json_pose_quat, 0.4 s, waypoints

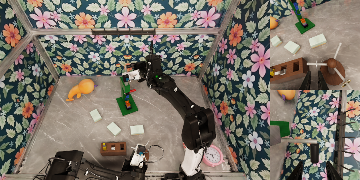R 501 -52 321, 75 56 -34, 32 14 94, 40. L 102 -56 133, 88 -4 -47, -17 -95 -24, 13. Camera -125 -60 885, 64 0 -77, -1 -100 -1
{"right": {"position": [0.501, -0.052, 0.321], "rotation": [0.237, 0.397, 0.716, 0.524], "gripper": 0.040}, "left": {"position": [0.102, -0.056, 0.133], "rotation": [0.061, -0.845, 0.138, -0.513], "gripper": 0.013}}

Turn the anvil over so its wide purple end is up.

{"left": {"position": [0.276, -0.053, 0.138], "rotation": [0.066, -0.826, -0.044, -0.558], "gripper": 0.012}}
